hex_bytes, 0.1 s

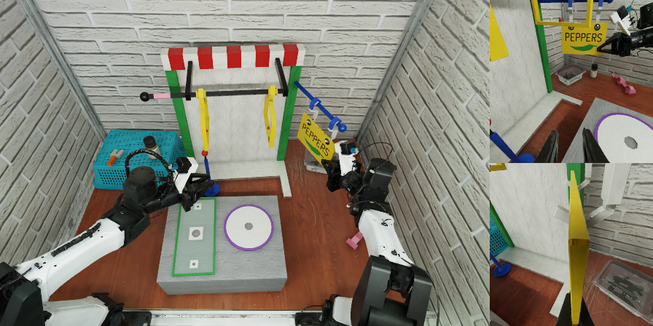R 254 649 522, -45 25 86, 89 3 46, 4. L -100 626 434, 84 17 52, 53 -1 -85, 23. Camera 903, 1 78 62, 100 -1 0

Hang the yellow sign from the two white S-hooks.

800800800800800800FFF800800800800800800BE7
